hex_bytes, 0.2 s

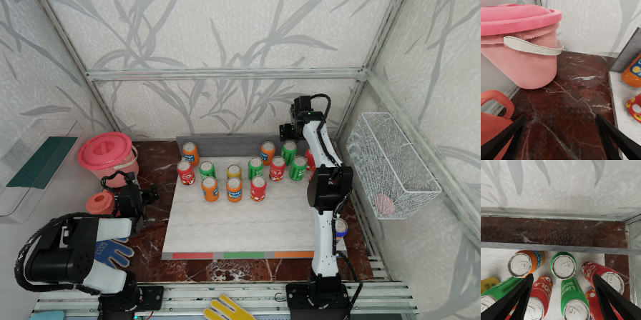R 219 683 709, -2 83 56, 100 -1 5, 85. L -417 779 502, -31 42 85, 94 1 34, 95. Camera 877, -1 77 64, 100 1 0

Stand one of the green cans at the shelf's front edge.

7D58048477FF7F28031BD800800800800800800000
